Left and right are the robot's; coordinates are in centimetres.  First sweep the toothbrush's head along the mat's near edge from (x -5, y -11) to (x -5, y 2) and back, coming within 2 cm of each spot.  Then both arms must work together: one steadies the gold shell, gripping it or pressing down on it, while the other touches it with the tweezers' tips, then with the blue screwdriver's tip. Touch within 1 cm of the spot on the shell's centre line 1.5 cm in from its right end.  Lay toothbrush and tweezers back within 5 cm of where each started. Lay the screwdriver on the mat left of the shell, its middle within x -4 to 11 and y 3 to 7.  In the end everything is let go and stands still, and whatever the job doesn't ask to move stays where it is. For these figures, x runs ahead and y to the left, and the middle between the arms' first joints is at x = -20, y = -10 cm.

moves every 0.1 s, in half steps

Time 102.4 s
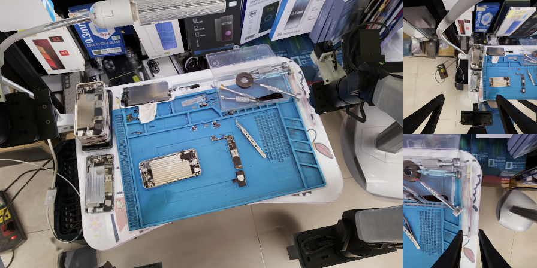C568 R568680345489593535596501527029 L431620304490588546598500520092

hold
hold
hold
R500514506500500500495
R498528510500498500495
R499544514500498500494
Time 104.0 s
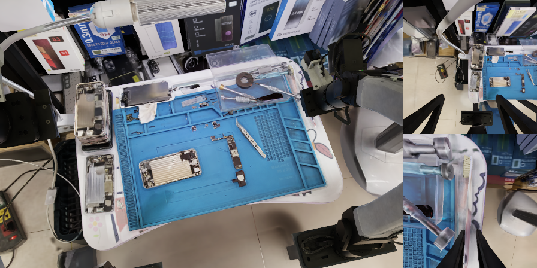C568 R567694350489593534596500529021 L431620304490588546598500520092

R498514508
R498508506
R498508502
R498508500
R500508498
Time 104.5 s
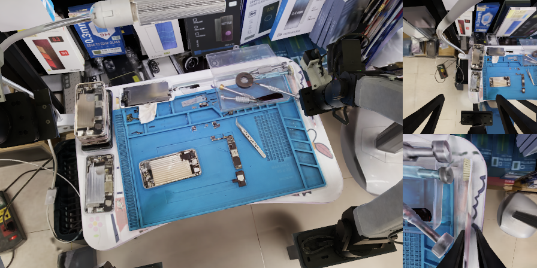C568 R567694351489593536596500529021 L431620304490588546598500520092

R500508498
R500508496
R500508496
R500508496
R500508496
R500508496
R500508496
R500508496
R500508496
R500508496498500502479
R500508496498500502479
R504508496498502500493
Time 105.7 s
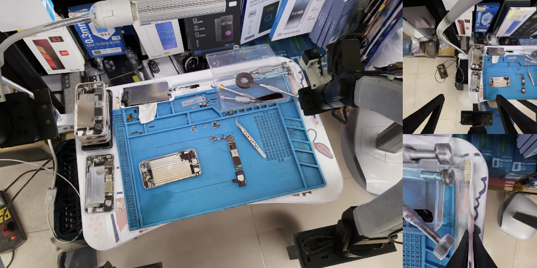C568 R567694351489593536596500530008 L431620304490588546598500520092

R504508494496502500493
R502508494496502500493
R504494500502502500493
R506480504506502500493
R509452512516502501493
R507424518526500503493
R503392514530500503493
R499362512536500502493
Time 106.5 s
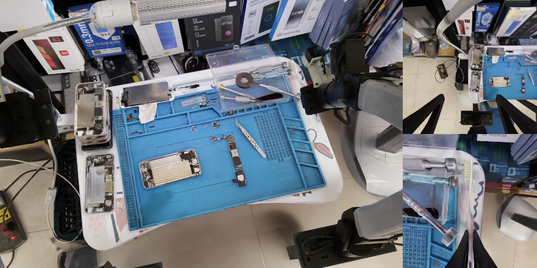C568 R567688352488590543596498530008 L431620304490588546598500520092

R487360475524500503493
R473372435508498502493
R464410411494498498493
R462442404484498497493
R466460407480500497493
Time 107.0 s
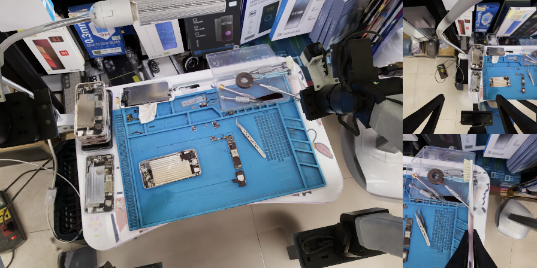C568 R560674341487589544594497534008 L431620304490588546598500520092

R481466431484502497493
R481462433488504497493
R477458431488504497493
R467454421488500499493
R479456441492502500493
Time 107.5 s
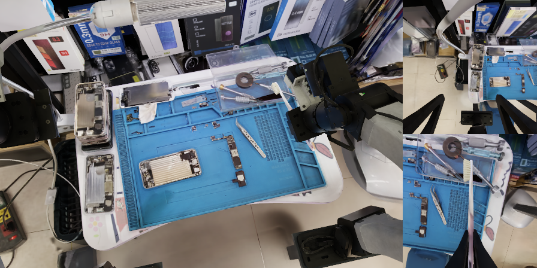C568 R553675327489594532593498538008 L431620304490588546598500520092

R483458439490504498493
R479460431488504499493
R468458419486502497493
R479458437492504498493
R483458437490508498493
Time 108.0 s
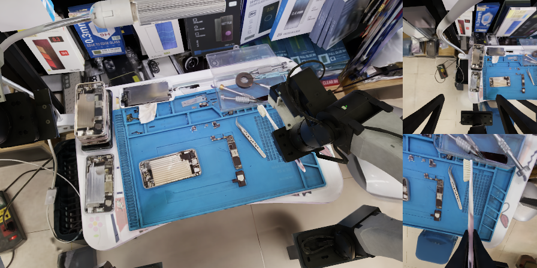C568 R546674314491598520591500542008 L431620304490588546598500520092

R481460431488508499493
R472460419486504497493
R481462437490506498493
R485464437488508497493
R483468431484508497493
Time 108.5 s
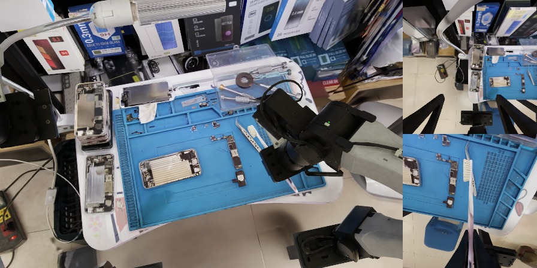C568 R539672301494599512590501544008 L431620304490588546598500520092

R474468417480504495493
R483472433482506497493
R485472431480508497493
R481470423478508497493
R470470409476504495493
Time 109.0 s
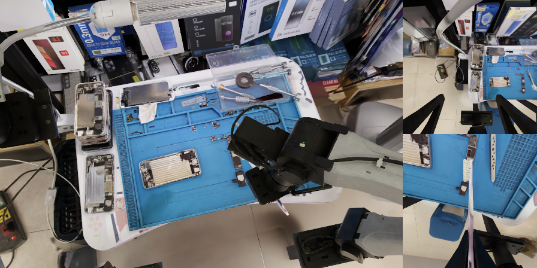C568 R533672289498600503589500546008 L431620304490588546598500520092

R479470425478506497493
R483476427478508495493
R481482423476508495493
R476484417476506495493
R481500433478506497493
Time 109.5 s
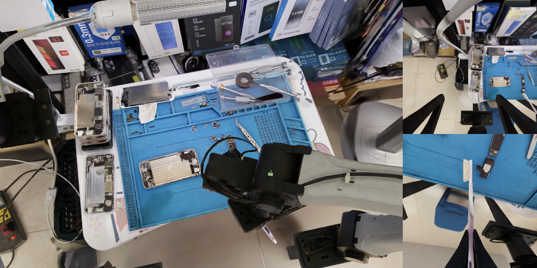C568 R527674275503600492588501548008 L431620304490588546598500520092

R484508455484508499493
R485514471488508503493
R489518474490506502493
R495508478490504502493
R495504484492504504493
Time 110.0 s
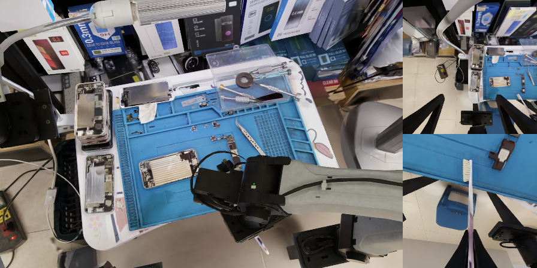C568 R525679272504599489589501546008 L431620304490588546598500520092

R497502486492504504493
R501506486494504502493
R501506486494502502493
R499506488494502502493
R499504488494502502493
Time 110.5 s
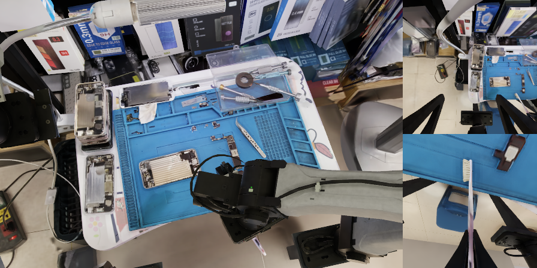C568 R523683271503599488589503546008 L431620304490588546598500520092

R499502488494502502493
R503500488494502500493
R505496488492502498493
R507494488492502498493
R507494488492502498493
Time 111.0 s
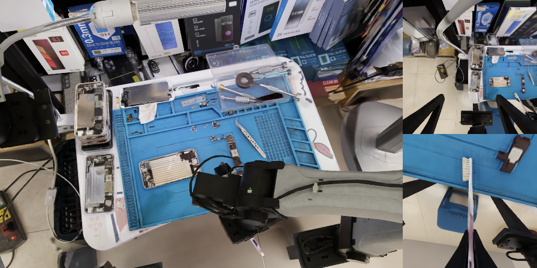C568 R523684271502599489589504545008 L431620304490588546598500520092

R507494488492502498493
R507494488492502498493
R508494490494502498493
R508494492
R510494494
R510494496
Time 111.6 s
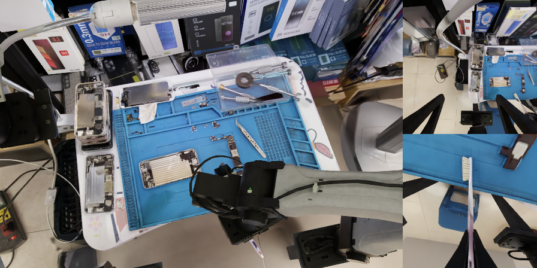C568 R523684270501599486589505545008 L431620304490588546598500520092

R510494496
R510494498
R508494500
R508496500
R504496502
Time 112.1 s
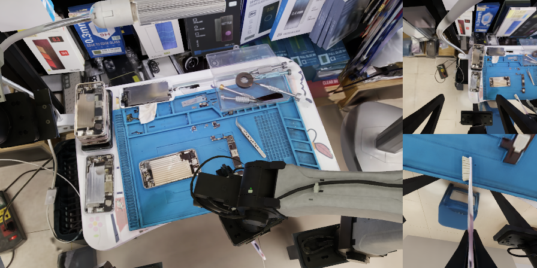C568 R524683269503599484590504544008 L431620304490588546598500520092

R500498504
R498500506
R494500506
R494500506
R494500506
R494500506
R494500504
R494500504
R494500504
R478500501
R462500498
R440500493
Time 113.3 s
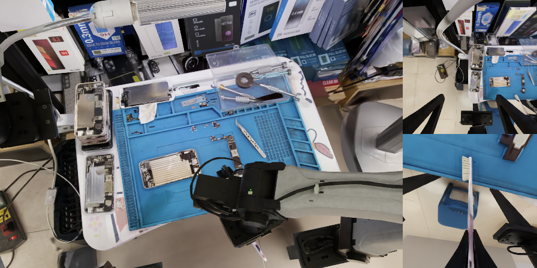C568 R523683268504599484590504544008 L431620304490588546598500520092

R422502491
R413502490
R411504490
R409502490
R409504490
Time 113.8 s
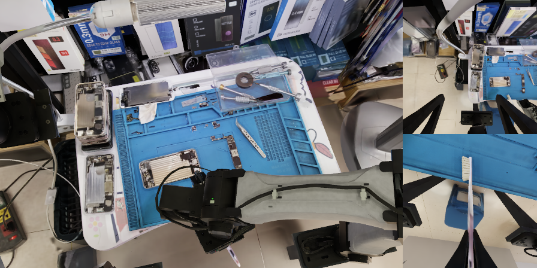C568 R510683266504599485589503545008 L431620304490588546598500520092

R411506488
R415506488
R419508486
R421508487
R439510489
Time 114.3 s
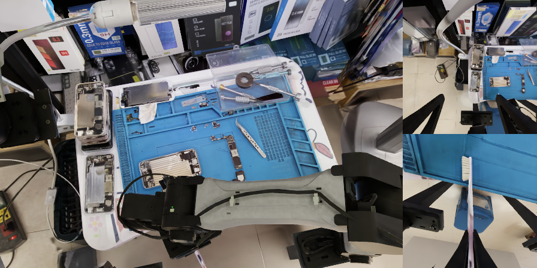C568 R494683263500599485589507545008 L431620304490588546598500520092

R458510492
R490508496500500494493
R508506500500500494493
R532506505500500492493
R552506508500500492493
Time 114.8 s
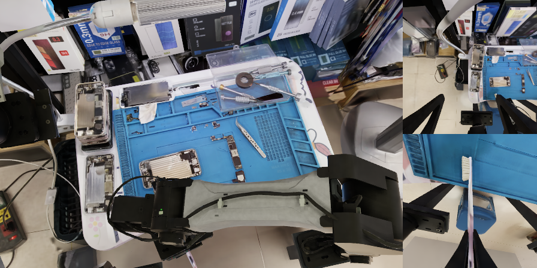C568 R492683263501599485589506544008 L431620304490588546598500520092

R569504511
R571498515
R565500521
R561500521
R557502520500496506493
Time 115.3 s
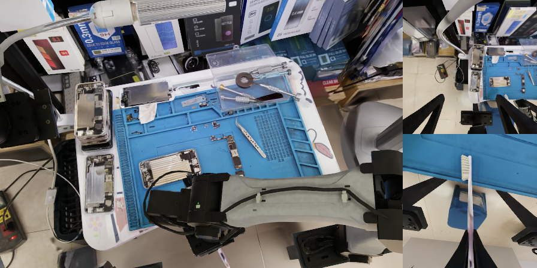C568 R508684265505599485590502543008 L431620304490588546598500520092

R555502520500494506493
R551504520500494506493
R545504518500494506493
R531504515500494506493
R525502513500494506493
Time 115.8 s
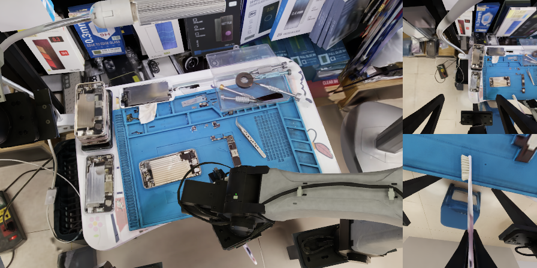C568 R520684268504599484590503543008 L431620304490588546598500520092

R519504511500494506493
R519504511500494504493
R512502509500494504493
R506508508502496504493
R504514506
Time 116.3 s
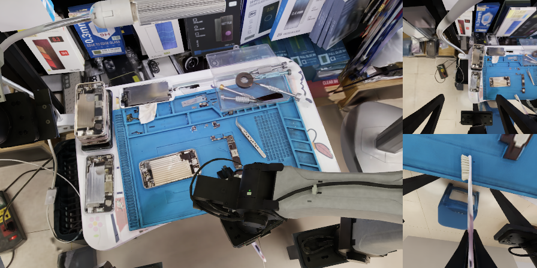C568 R524684268503599484590504543008 L431620304490588546598500520092

R500514506
R498518506
R498524506
R498526506
R498522506
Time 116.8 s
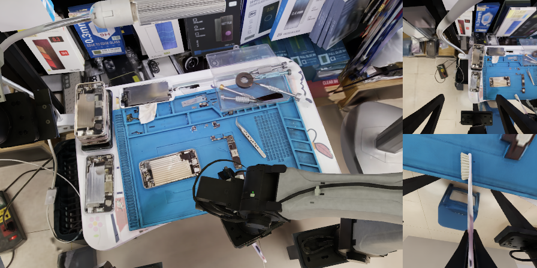C568 R524685268502599485590505543008 L431620304490588546598500520092

R498518506
R498516506
R498516506
R498516506
R498514506
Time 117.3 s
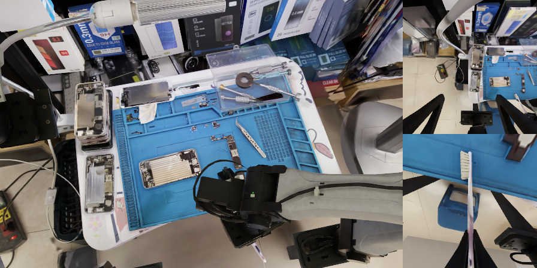C568 R524686269501599485590505544008 L431620304490588546598500520092

R498512506
R500508504
R502504502
hold
hold
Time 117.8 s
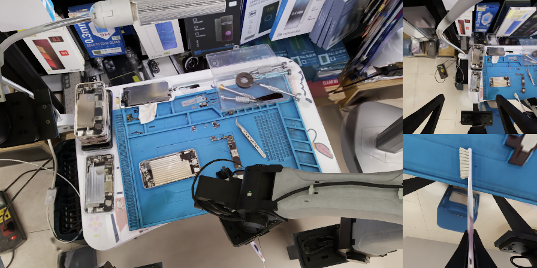C568 R524687269502599485589505545008 L431620304490588546598500520092

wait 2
R504480500
R506460500
R510428508
R517394513
R524396537
R540414552
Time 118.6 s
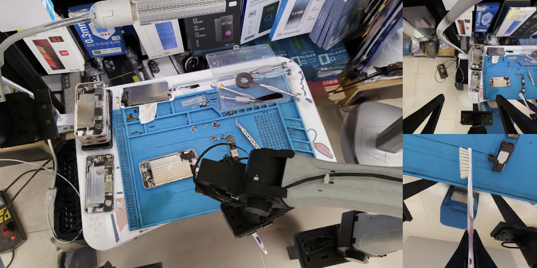C568 R525678274501599485591505542008 L431620304490588546598500520092

R552440552
R552454554498490498493
R547458558500488502493
R545460568502488506493
R530462547502488506493
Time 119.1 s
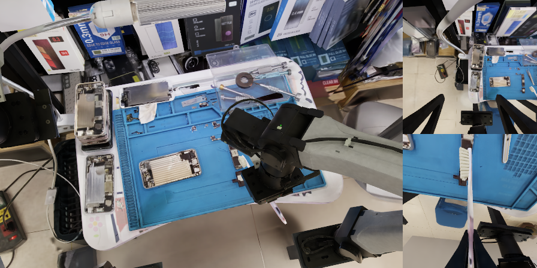C568 R535675288504598483592503539008 L431620304490588546598500520092

R528462547504486506493
R530464553504486506493
R541466568506490506493
R545470574508492506493
R543476574508490504493
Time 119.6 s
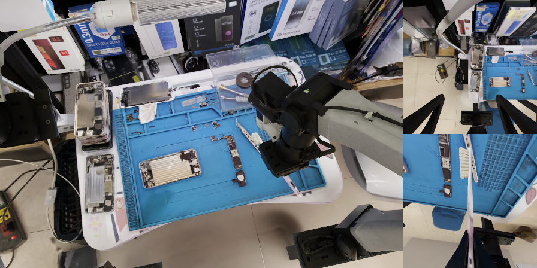C568 R543673301501599486592505539008 L431620304490588546598500520092

R543480574508490504493
R541482578512492503493
R540484580516494505493
R536484589520496507493
R515482569518494507493
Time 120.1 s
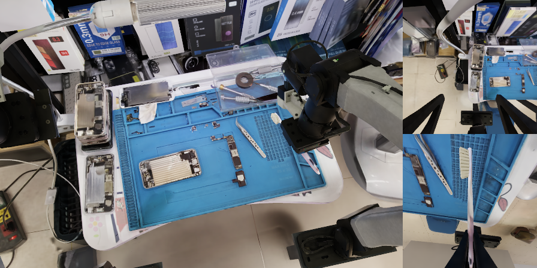C568 R554675313501599487593504536008 L431620304490588546598500520092

R515484575522496507493
R520486581526498509493
R530490597528502509493
R535490607532504509493
R533490609534504507493
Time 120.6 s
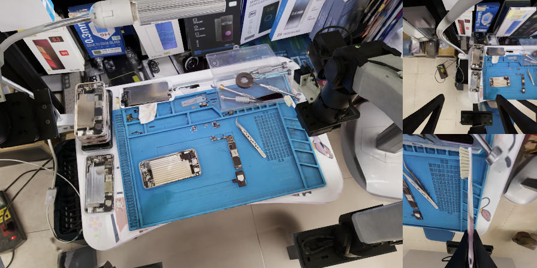C568 R562677324498600495595503532008 L431620304490588546598500520092

R533488611536504506493
R529500611536504506493
R525512611534502505493
R514510595530500505493
R503520578524498503493
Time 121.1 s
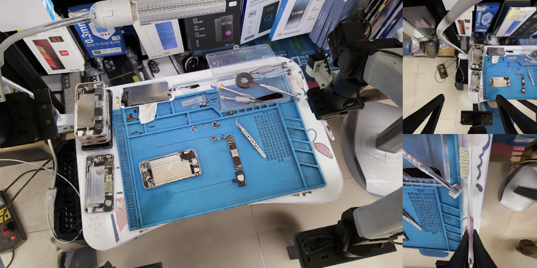C568 R569683337497600505596502527008 L431620304490588546598500520092

R495522562522498503493
R490528550518496503493
R492528540514498503493
R492522536514498503493
R491508534514498503493
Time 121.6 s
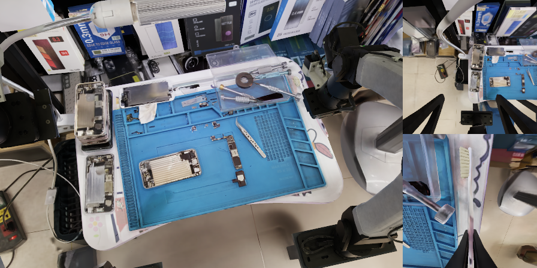C568 R569691342497600509596501527008 L431620304490588546598500520092

R491504530512498503493
R491502526512498503493
R491506522510498504493
R493508520508498504493
R493508520508498502493
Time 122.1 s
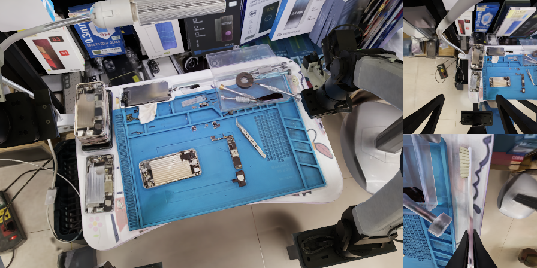C568 R569693343496599511596500527008 L431620304490588546598500520092

R493512516506498502493
R493510512
R492506508
R492504504
R492502504
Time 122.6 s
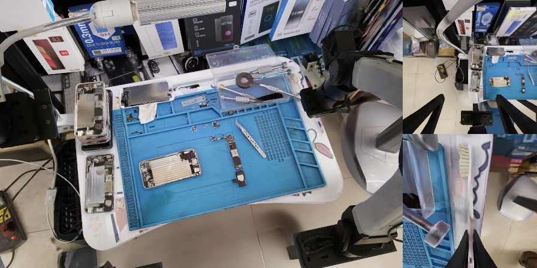C568 R569694345496599513596500527008 L431620304490588546598500520092

R492502502
R492502502
R494500502
R494500502
R496500500
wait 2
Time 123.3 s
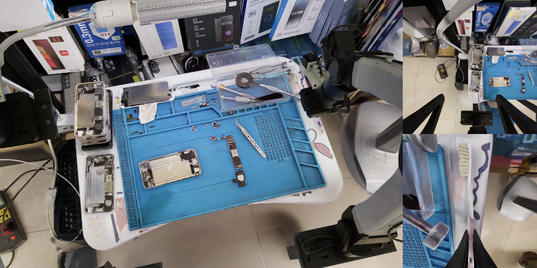C568 R569695345496599514596500527008 L431620304490588546598500520092

R498500500500500502519 L506518496502504500500
R498500500500500502519 L514536491504506502500
R498486504506500502514 L523558485506512502500
R492474506508500504500 L527560487514516505500
R492466508512500503500 L530552493520520507500
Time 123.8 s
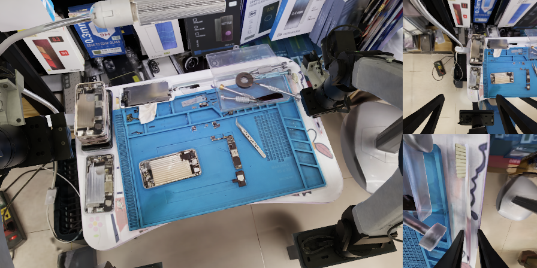C568 R570695345497599514596499527025 L434632300493590543598499518092

R486444507514500505500 L532552501522522507500
R482420505516500505500 L532552507524524507500
R478400503518500505500 L536558508524526505500
R472396489516498505500 L541556512528530505486
R465396482514496505500 L545554516530534507486
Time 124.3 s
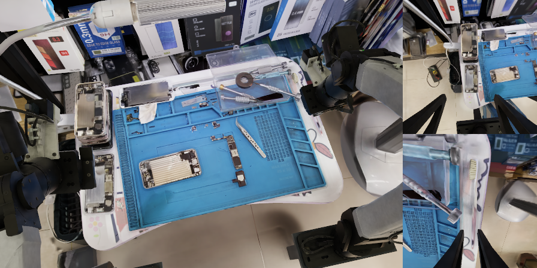C568 R567686344496598519595498530025 L440649296497587550600500506082

R463404480512496505500 L545544520532534507492
R452422466516490507500 L545532526534536507483
R446440454519486511500 L545524532534536505483
R446454448519484511500 L544516534532536505491
R443468442519482513500 L544510536532536503480
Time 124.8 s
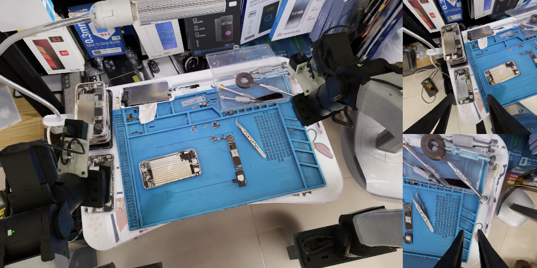C568 R558678335492597525591497541025 L448660297506580559599501488057

R438474445519480515500 L546504536534536503481
R436474449521482517500 L544502534534536501490
R430468459525480521500 L550502534534538499480
R426468463527480523500 L552502534536538498480
R431468469525484523500 L549500532534536499490
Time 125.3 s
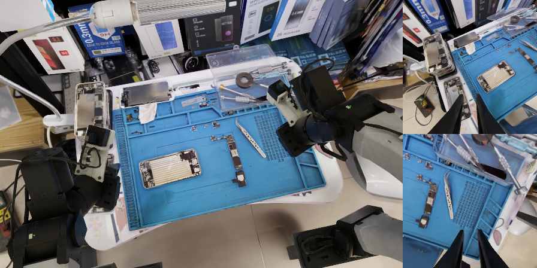C568 R547679320484595527582497557025 L456666300519573566596502471024

R431484481523486523500 L556508534536538496485
R432500495523490523500 L560518539538540494485
R444506510519496521500 L558532540534536495485
R455498526519500519500 L550530538528528497493
R464488538517506517500 L538520538526520499500
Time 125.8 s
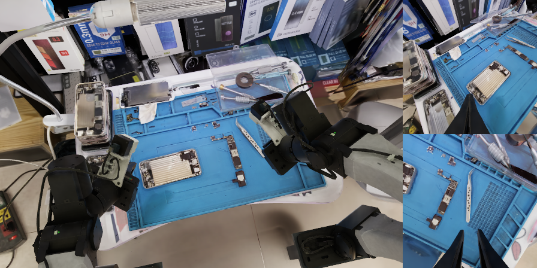C568 R539684315477593529576499565025 L464676303533566568589503455000

R470488535515506515500 L530508535526514499500
R475490529513506513500 L523502531524510499500
R479484525513504513500 L519498527520508497500
R481480523513504513500 L515498523516504497500
R481476521513504511500 L513500519514502497500
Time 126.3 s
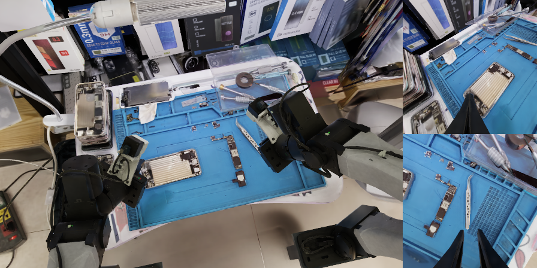C568 R538686317475592531577499564025 L467681306536561570587506450000

R483476519511504512500 L513502515512502497500
R485478519511504512500 L509504514510500498500
R485478519511504512500 L507506514508500498500
R487478517508502510500 L507502514508500498500
R491482512506502508500 L505498512508500500500
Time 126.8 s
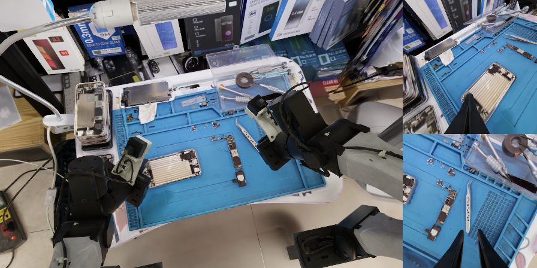C568 R536685318473590534578499563025 L469683307537560571586506450000

R492484508506502506500 L504492510508498500500
R494486506504500504500 L502492508508498500500
R496490504 L502494506
R498496502 L500496504
L502494504
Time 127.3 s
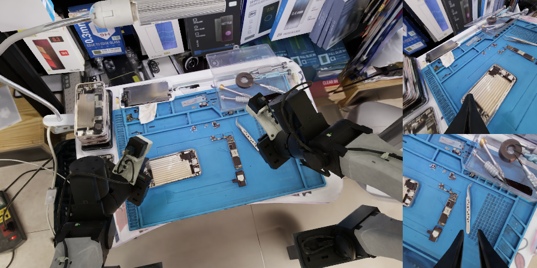C568 R536684319472589536578500563025 L469683308537559572586507450000

L500496504
L500496502
R498496500
hold
hold
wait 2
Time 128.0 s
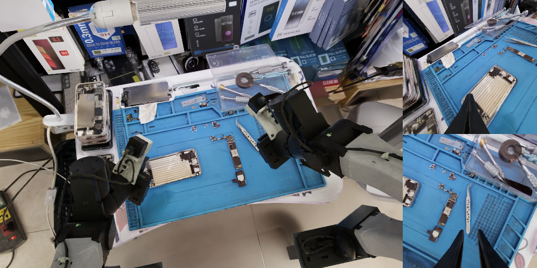C568 R536684319472589536578500563025 L469682308537558573587507450000

hold
hold
hold
hold
hold
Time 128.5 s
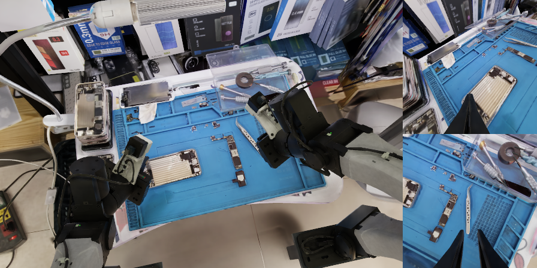C568 R536683320472589536578500563025 L469682308537557573587507451000

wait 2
R492516500
R484530505
R482542509
R483548517
R489544517
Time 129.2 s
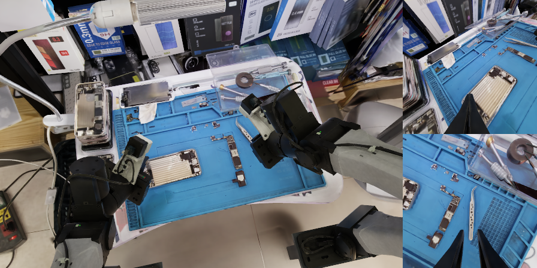C568 R532687320471589534577500564025 L469682309537557573587507451000

R493538514502506502500
R496536510
R500540506
R502544502
R504544502
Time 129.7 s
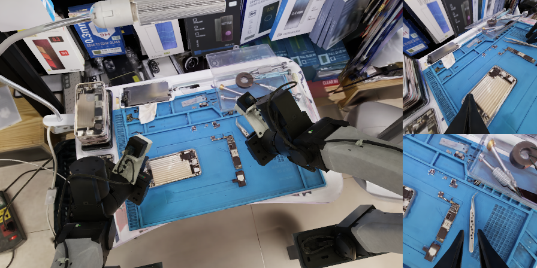C568 R530689323470588536577500564025 L469682309537557573587507451000

R504544502
R506538500
R508534498
R510530496
R512528493
